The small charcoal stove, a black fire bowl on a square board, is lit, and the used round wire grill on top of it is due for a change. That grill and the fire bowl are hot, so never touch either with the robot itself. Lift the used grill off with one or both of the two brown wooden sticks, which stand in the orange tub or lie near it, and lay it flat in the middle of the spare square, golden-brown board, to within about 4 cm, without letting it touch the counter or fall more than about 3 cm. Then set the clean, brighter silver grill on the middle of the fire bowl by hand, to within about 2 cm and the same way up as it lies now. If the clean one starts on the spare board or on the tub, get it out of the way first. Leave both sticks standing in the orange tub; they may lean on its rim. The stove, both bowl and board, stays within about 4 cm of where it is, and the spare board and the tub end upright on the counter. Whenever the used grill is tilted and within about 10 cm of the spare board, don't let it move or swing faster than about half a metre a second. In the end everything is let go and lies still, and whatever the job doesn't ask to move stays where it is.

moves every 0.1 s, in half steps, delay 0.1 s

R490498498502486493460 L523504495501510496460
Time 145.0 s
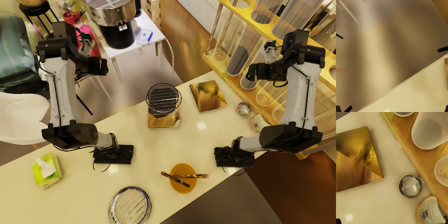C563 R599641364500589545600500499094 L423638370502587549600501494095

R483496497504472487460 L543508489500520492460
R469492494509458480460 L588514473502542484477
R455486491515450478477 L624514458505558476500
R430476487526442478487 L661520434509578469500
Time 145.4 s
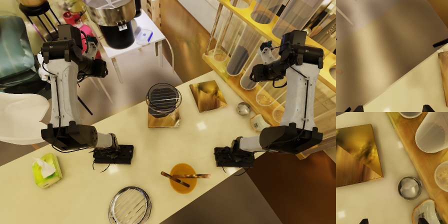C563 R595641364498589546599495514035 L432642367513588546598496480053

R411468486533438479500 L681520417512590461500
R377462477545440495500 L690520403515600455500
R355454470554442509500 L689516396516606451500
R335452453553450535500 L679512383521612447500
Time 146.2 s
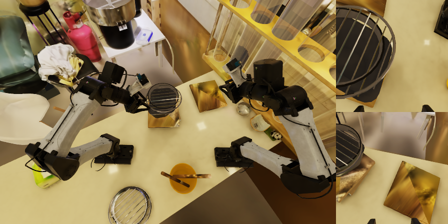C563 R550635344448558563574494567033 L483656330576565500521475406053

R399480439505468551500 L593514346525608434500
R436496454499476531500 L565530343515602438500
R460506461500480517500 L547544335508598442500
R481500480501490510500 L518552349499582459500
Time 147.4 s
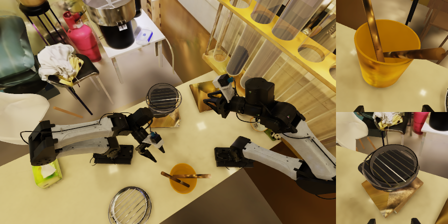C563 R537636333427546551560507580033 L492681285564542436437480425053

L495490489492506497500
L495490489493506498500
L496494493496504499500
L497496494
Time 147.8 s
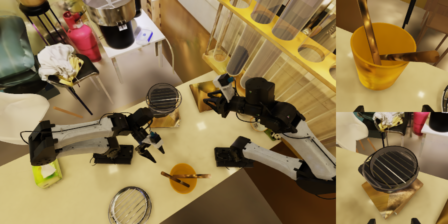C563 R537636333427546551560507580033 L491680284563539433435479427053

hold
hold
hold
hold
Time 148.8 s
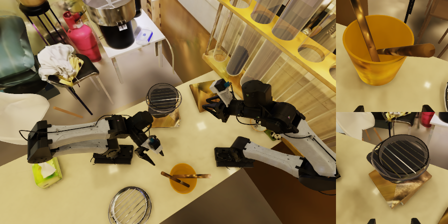C563 R536640326426554541552507585033 L490681281562549438434490426053

R517536367490442455500 L525438515580478459500
R517532359494432456500 L527414499563482445500
R521528363497430456500 L527400482546486436500
R525526367502428459500 L535416467524496441500
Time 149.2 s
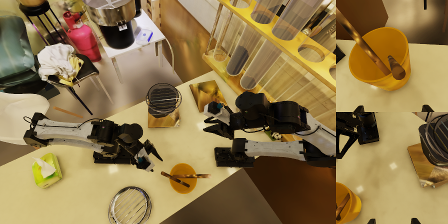C563 R534643300429570505511505599033 L489672273571551452432535436053

R526520369508426462500 L545432457507502446500
R531518370512426466500 L554470473499500465500
R531514373516426471500 L554506481498500480500
R532510389519436479500 L552514491499496487500
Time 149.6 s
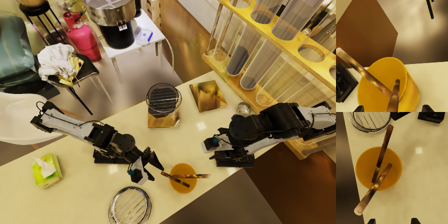C563 R536645274446581476464504593033 L493670266575542448434546441053

R529508403519444485500 L550510494497496486500
R525504431514460492500 L548502495497494483500
R521500455511474495500 L548502498499494484500
R513496485508488500500 L538518502502494493500
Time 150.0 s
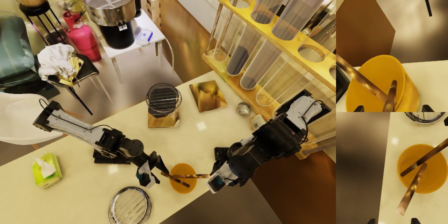C563 R539648258461586468439502579033 L497677264574543448433545442053

R508494500507496502500 L531532506504494501500
R505496511506500500500 L522520509503494500500
R504496513506502500500 L520500509501494496500
R504496513 L517486509500494489500
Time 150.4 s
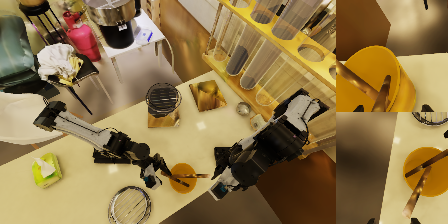C563 R540647257462586467437502578033 L499684263571550450430542443053

R505496511 L517480509499494487500
R504498510 L517480509500494489500
R503502509 L517482509500494489500
R503502506 L514484509500494492500
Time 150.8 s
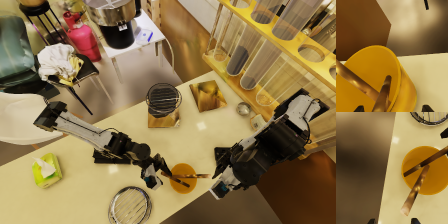C563 R540647258461587469438500578033 L500683263572548449431543442053

L511488509502496493500
L507494507
L504496504
hold
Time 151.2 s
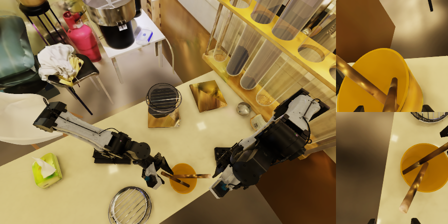C563 R541647258462587470438500578033 L501682264574546451433545441053

hold
hold
hold
hold
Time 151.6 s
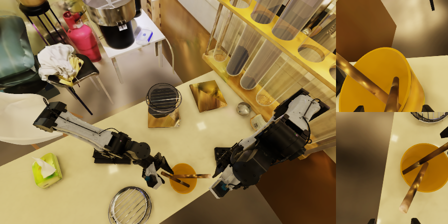C563 R541647258462587470438500578033 L501682265574546451433546441053

L499498499499500501460
L499498499499500501460
L500500500500500500467
L499502499499500501486
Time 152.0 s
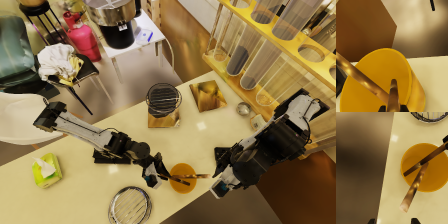C563 R541647258462587470438500578033 L501682265575545451434546441013

L500502500499500501488
L500502500499500501488
L499502499500500500488
L499502499
L500502500
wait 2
L484508504504500513490
L472514508508498523490
L459504515508498526490
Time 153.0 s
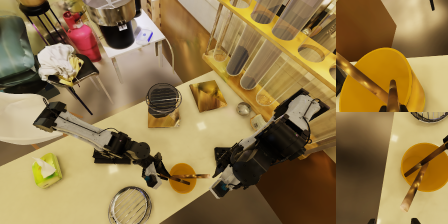C563 R541647258462587470438500578033 L500682265574547452433545441013

L450496520508496526490
L440476519507498519490
L435462519504498513490
L445452512504500507490
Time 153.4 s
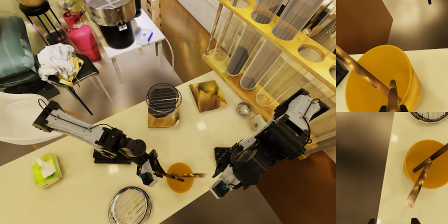C563 R541647258462587470438500578033 L494675267572551453432543441013

L459450506503500506490
L473436504503500509490
L482422504504500510490
L489402505503498511490
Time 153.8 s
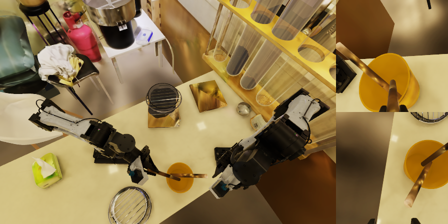C563 R541647258461587470438500578033 L489662268573549452432544441013

L491396506503496511490
L491416522497484520490
L488434539492470527490
R497498497 L482444582482440534490
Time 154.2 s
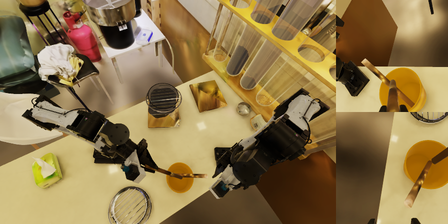C563 R540647258461587470438500578033 L489642269574549454434541437013

R494496497499500504500 L479444617475414538490
R472496488496506507500 L479444645468396531490
R451498481496510510500 L476448654464388523490
R411510469496518513500 L472464655466386516490
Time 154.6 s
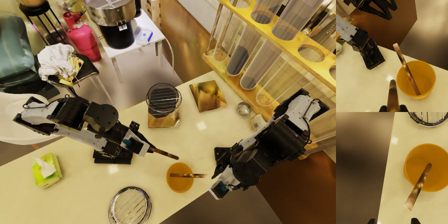C563 R538646256459586468438500579033 L488627287584551483467524409013

R381520460495524515500 L469470652467386512490
R352534456494530517500 L466476649469386505490
R340544455491534517500 L465476648470384501490
R335552456490534518500 L463482644473386498490
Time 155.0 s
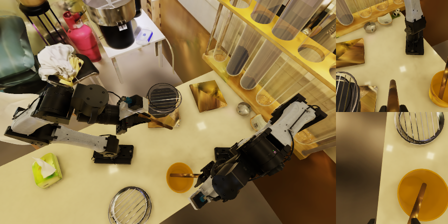C563 R519651249452583472447498585033 L484620310582552523523507403013

R337556457488532517500 L462484642477386497490
R344558462487530518500 L472502632483396500490
R346560465486530520500 L484514624486406505490
R366558474487526518500 L507540593490436518490
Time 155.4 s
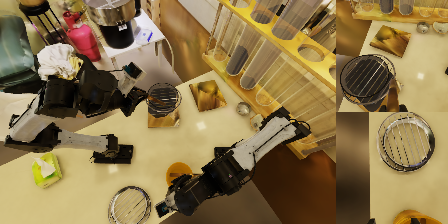C563 R495663242445580476458498591033 L482619330561556557569497428013

R382556481488522514500 L526554567492462527490
R422550494494518506500 L529558536494486528490
R455546505500514497500 L524550519495496527490
R476522507501510499500 L508534509498498518490
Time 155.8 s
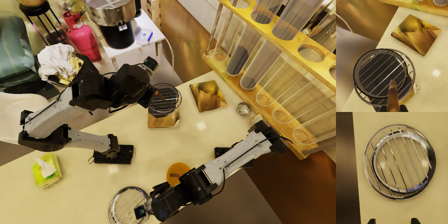C563 R483675240443580479465499594033 L489627338544566561579504438013

R484504507499508501500 L496518504500498511490
R489498508500506503500 L489510503501498510490
R490498510500506503500 L489510503503498509490
R491498508499506501500 L489510503503498509490
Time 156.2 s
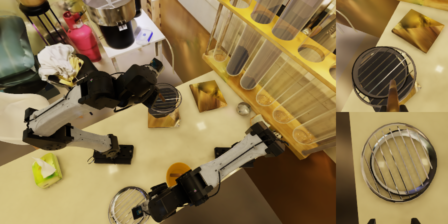C563 R482676240443580479465499594033 L490628338543567560579505438013

R491498508499506501500 L489510503501498507490
R493500507499506501500 L487510504501498507490
R496500504 L491508503501500507490
L493506501
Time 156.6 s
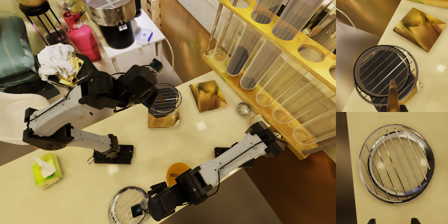C563 R481675240442579480467500594033 L489629338542568561579507439013

L496502501
hold
hold
hold
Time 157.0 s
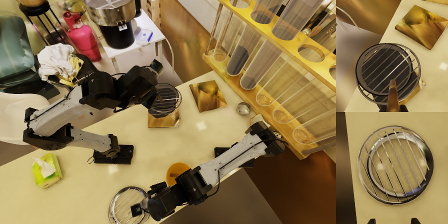C563 R481675241442579480468500595033 L488630338541568561578508438013

hold
R494512500501496499500 L515504507497498503490
R489520500501492499500 L531512515496496507490
R475538497503484497500 L537520515496498510490
R466554494503476497500 L534520512496498510490
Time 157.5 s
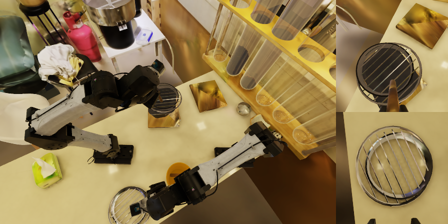C563 R479677241442579481468499595033 L491632340537571560578511439013

R456566489501466499500 L525518506496500507490
R452568485500460503500 L518508502497500503490
R465542481497466506500 L514502500
R468538478496464507500 L513504499499502501490
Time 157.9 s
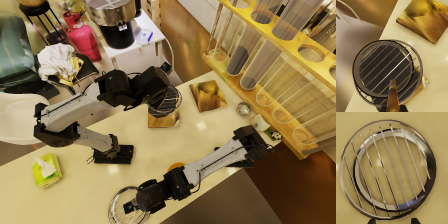C563 R472688243446581477459498591033 L493635340534573559578514439013

R469534477494462508500 L514504497
R471540481496464507500 L514506497
R475540485496468507500 L516508496499502501490
R481530483496470507500 L514508497
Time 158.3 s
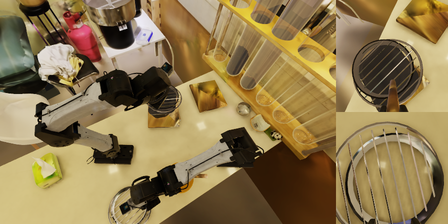C563 R467696243448580469447498585033 L493636341533573559578514439013

R483518480494472508500 L514508497
R486518483496476507500 L514508497
R490516484497478506500 L514508497499502501490
R493510484496482504500 L514508497
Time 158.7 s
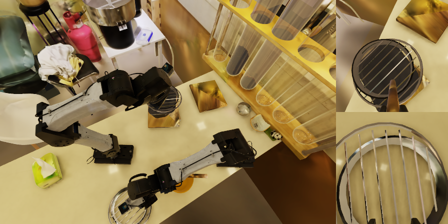C563 R464699242448578464441497580033 L494636341533574559578514438013

R495508486496482504500 L514508497
R493508487496484504500 L514508497
R492512489496484504500 L514510497499502501490
R493512487496484504500 L514508497
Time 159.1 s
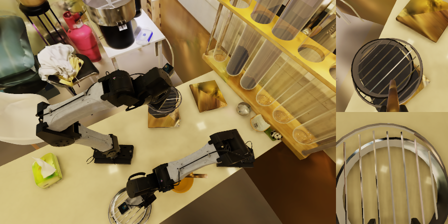C563 R463701242448577462437497578033 L494637340532574558577515438013

R497508486497486503500 L510504499
R500502486497488503500 L507500499
R502498487497490503500 L507498499
R503498486497490500500 L506498500
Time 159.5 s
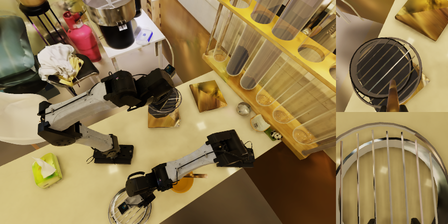C563 R462702242448576461436496577033 L495638340532575558577515438013

R504500487497490500500 L506500500
R504502490499492499500 L504500499
R506504494 L503500500
R503504497
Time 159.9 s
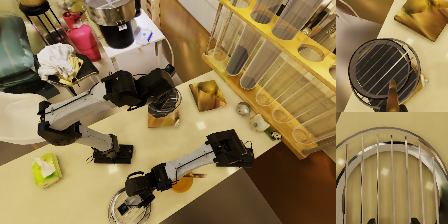C563 R462702241449575458433496574033 L496637340533574558577515437013

R504504499
R503502500
R504504501
R504504501
hold
